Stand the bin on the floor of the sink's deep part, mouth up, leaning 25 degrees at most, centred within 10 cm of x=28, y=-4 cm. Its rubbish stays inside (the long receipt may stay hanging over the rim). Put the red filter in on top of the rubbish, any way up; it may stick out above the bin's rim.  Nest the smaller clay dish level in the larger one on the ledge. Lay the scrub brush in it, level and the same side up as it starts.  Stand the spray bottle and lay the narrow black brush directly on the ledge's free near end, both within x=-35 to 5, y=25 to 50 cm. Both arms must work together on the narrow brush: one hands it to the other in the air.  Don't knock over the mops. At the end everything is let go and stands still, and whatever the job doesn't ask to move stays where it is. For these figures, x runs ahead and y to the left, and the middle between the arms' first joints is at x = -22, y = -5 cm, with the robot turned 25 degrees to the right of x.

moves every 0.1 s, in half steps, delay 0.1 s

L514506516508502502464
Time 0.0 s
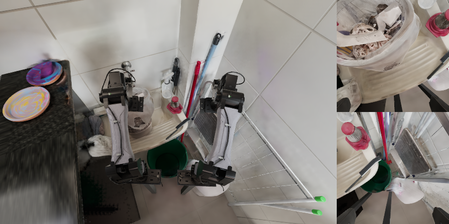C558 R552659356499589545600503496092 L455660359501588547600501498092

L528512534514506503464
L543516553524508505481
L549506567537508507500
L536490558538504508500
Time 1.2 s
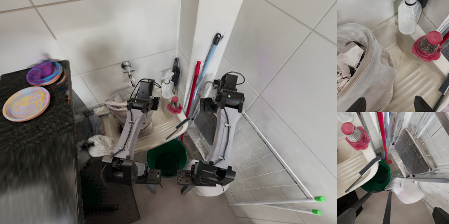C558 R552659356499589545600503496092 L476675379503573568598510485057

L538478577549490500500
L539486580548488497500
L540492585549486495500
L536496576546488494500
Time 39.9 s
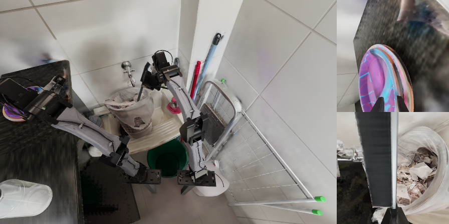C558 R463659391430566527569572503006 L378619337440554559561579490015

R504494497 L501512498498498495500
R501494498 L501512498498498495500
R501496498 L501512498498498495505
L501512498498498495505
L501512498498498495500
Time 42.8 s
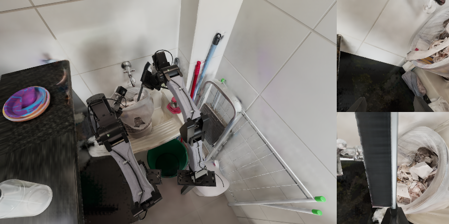C558 R463658391430566528569572503006 L430640351461544581567574493056

L538500541535510506500
L540500540536510504500
L542498541538510504500
L541496538537510503500
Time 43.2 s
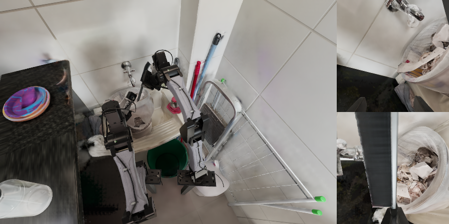C558 R463658391430566528569572503006 L441649356470536588567574493056

L543498539538510501500
L546496538540508500500
L545494536538508499500
L540488531539508497500
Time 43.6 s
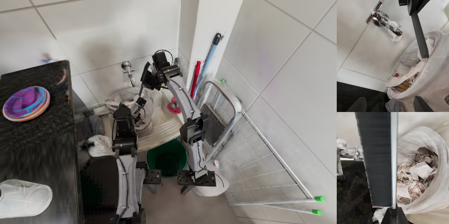C558 R463658391430566528569572503006 L451659361479528594567574492056

L530478529538504496500
L530476526536504495500
L527472522533504496500
L516466517529500496500
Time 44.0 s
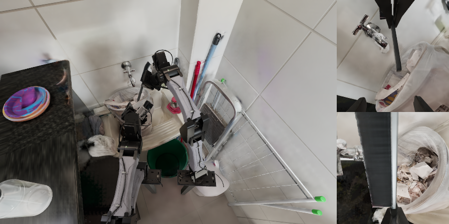C558 R463658391430566528569572503006 L457663364485521597568573495056

L512464512527500495500
L512466512524500496500
L513472511522500495500
L513476511520500496500
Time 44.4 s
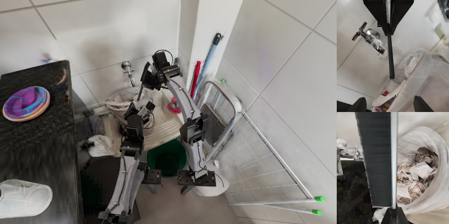C558 R463658391430566528569572503006 L459663365486516598569572498056

L513476511520500496500
L511476510520500496500
L511476510520502496500
L507472508517500497500
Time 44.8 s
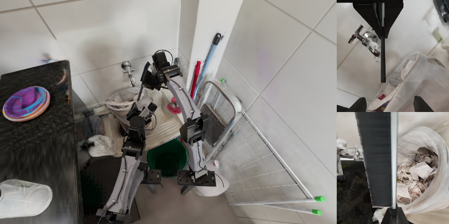C558 R463658391430566528569572503006 L461665366488514598569572499056

L504468506517500497500
L502466505516500499500
L502468505514498498500
L502472505513498497500
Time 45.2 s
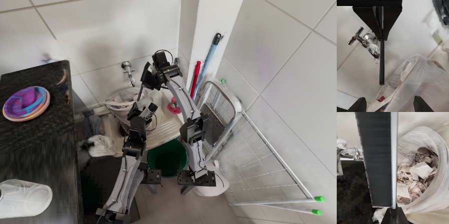C558 R463658391430566528569572503006 L462665366488512599570572500056

L500472504512498499500
L500476504512500499500
L499480502509500500500
L499488502
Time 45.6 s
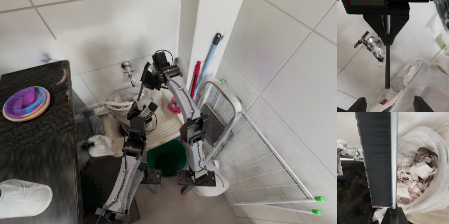C558 R463658391430566528569572503006 L462662367488507599570571504056

hold
hold
hold
hold
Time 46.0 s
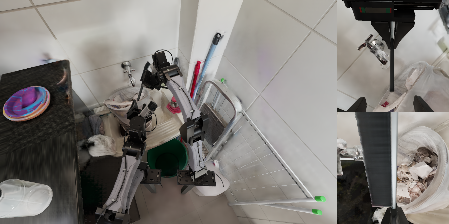C558 R463658391430566528569572503006 L462660367488505599571571505056

hold
L502504501
L503504499
L503504499
hold
L500504500
L497504514
L496502527
L496502538
L496498545503502499500
L497486546507504499500
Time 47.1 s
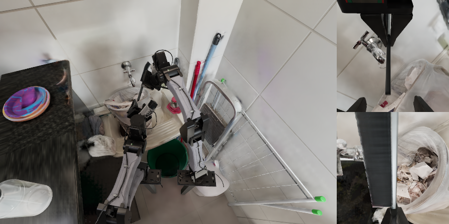C558 R463658391430566528569572503006 L461663370486508599570572504056

L499478547510504498500
L500476545512504499500
L501472543513504497500
L501464530514504498460
